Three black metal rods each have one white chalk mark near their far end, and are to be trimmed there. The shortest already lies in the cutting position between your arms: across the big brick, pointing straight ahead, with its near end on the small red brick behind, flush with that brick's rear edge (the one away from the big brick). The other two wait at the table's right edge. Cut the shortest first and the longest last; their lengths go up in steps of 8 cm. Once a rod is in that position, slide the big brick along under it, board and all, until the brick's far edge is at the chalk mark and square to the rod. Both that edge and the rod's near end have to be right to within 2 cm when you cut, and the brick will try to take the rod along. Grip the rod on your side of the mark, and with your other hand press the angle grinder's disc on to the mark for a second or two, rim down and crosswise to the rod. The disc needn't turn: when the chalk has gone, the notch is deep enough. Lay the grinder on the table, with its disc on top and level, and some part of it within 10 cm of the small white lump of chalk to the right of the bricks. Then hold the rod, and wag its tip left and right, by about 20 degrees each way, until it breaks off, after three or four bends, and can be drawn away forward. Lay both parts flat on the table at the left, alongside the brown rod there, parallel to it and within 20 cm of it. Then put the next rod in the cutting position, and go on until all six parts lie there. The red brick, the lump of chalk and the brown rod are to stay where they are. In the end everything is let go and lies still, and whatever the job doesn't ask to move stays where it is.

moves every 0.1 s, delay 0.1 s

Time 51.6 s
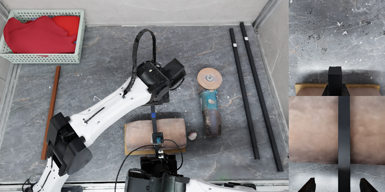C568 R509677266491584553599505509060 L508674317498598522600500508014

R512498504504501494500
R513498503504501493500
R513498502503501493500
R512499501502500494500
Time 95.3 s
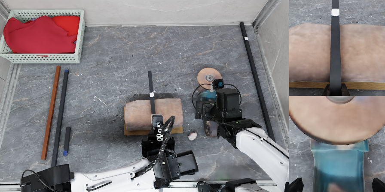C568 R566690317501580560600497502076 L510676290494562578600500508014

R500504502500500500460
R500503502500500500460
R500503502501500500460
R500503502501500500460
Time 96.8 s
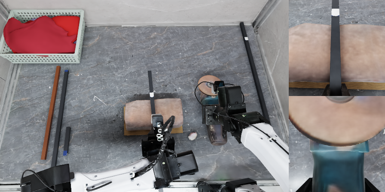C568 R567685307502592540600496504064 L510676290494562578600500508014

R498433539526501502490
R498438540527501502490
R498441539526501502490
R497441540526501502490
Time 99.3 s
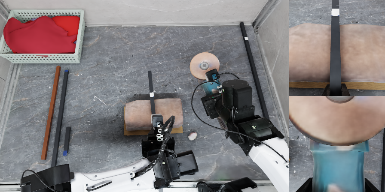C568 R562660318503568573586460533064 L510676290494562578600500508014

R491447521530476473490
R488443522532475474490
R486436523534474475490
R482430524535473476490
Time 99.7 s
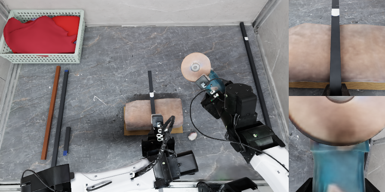C568 R561654320500557582560434545064 L510676290494562578600500508014

R479426525537472477490
R477423525538471478490
R476424524539470478490
R474425523539469478490
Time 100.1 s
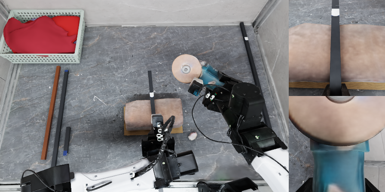C568 R558647325490545589528416546064 L510676290494562578600500508014

R471429523540468479490
R468433523540466478490
R464439523540465478490
R462441521540464478490
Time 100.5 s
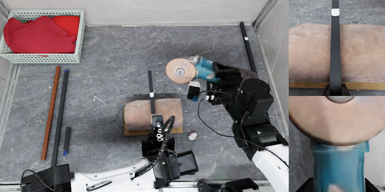C568 R554643330474536590496407536064 L510676290494562578600500508014

R459441518541464478490
R456439516543463478490
R446441511540469485490
R436442507537474491490
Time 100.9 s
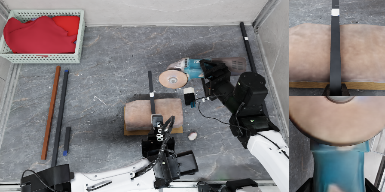C568 R547647334457534584467408520064 L510676290494562578600500508014

R438442501533481498490
R442443497530485503490
R464442499527491507490
R483444504525496508490
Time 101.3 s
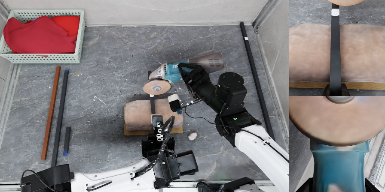C568 R530647332446530578458409506064 L510676290494562578600500508014

R495447506523498508490
R497450506521498508490
R494453504520497508490
R491453502519495508490
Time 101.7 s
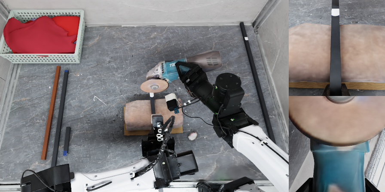C568 R531646333448528581458409504064 L510676290494562578600500508014

R491453502519495508490
R492453502519496508490
R492453503519496508490
R494453504519497508490
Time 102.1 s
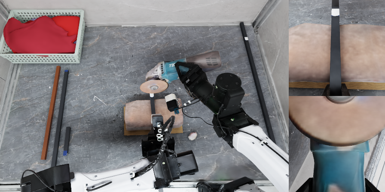C568 R530646332446528579459409503064 L510676290494562578600500508014

R496454505520499508490
R497454506520499507490
R498454506520500506490
R499455507520501506490
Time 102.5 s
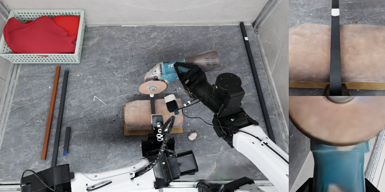C568 R529645332444527578460408503064 L510676290494562578600500508014

R498455506520500506490
R499455507520501506490
R500459508520501506490
R500463509520501506490
R501468510520501505490
R500473510519500505490
R500480509518500505490
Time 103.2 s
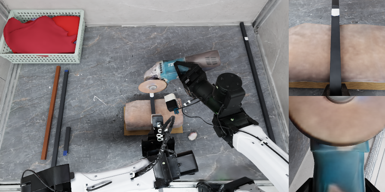C568 R529644333444524579462408500064 L510676290494562578600500508014

R500486507517500504490
R500489505516500504490
R500487505516500504490
R499484505517500504490
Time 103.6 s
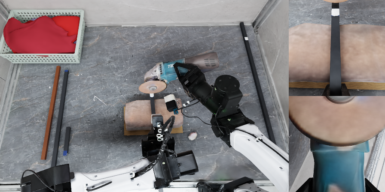C568 R529649333444525579461408502064 L510676290494562578600500508014

R499481506518500505490
R499480506519500505490
R499480505518500505490
R500477505518500504490
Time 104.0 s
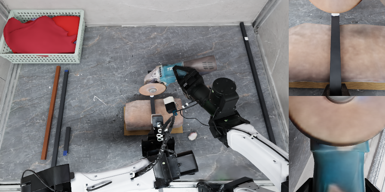C568 R529652333443524579462407500064 L510676290494562578600500508014

R500477504517501504490
R501477504516501503490
R501477504516501503490
R501477504515501503490
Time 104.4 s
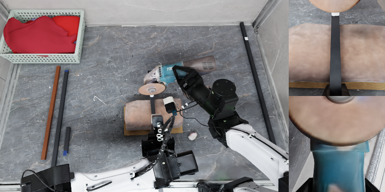C568 R529652333443522579463407499064 L510676290494562578600500508014

R501477504515501503490
R501477504515501503490
R501476504515501503490
R501475504514501503490
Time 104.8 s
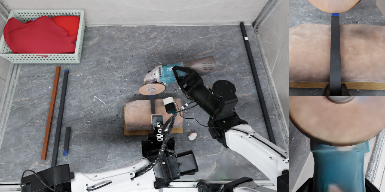C568 R529653333443521579463407498064 L510676290494562578600500508014

R500474505514501502490
R500474505514501502490
R500474505513501502490
R501474504513501502490
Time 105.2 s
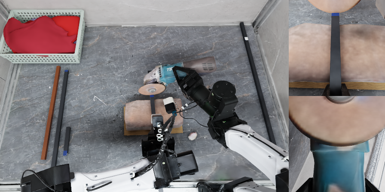C568 R529653333442520579464407497064 L510676290494562578600500508014

R501474504513501502490
R500474504513501502490
R500474504513501502490
R501463504513501502490
R501451504513501502490
R506441501510504506490
R510430498508507509490
R512432497504514518490
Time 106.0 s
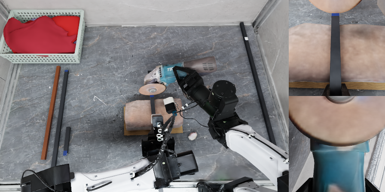C568 R530653333446524581462408502064 L510676290494562578600500508014

R512433498502520527490
R512435500502525535490
R511437498502527540490
R515440497503528542490
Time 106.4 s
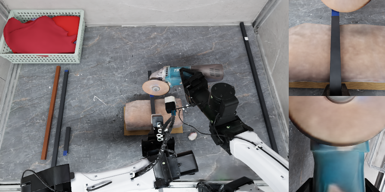C568 R535654330463533587474407525064 L510676290494562578600500508014

R519444497503530544490
R522450496502532544490
R523456496501533545490
R522460495500534545490 L500500500500501500537
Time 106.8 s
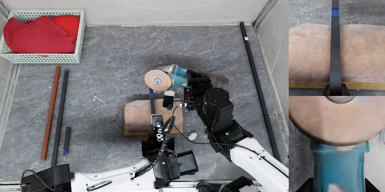C568 R540655327480539590505409541064 L510676290494562578600500508014

R522461496500534545490 L500500500500501500537
R521459498501535544490 L500500500500500500528
R521455501502536544490
R519450504504537544490 L499491504498500501500
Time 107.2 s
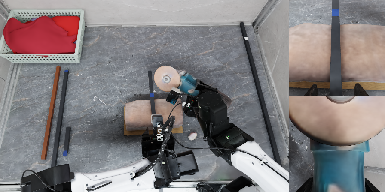C568 R547664321497555584539424551064 L510676290494562578600500508050

R518448505505538544490 L499480508496500500500
R519451505504539543490 L499473526492500500500
R521459503502540541490 L496470543489500499500
R523467502499540539490 L493476562486501499500
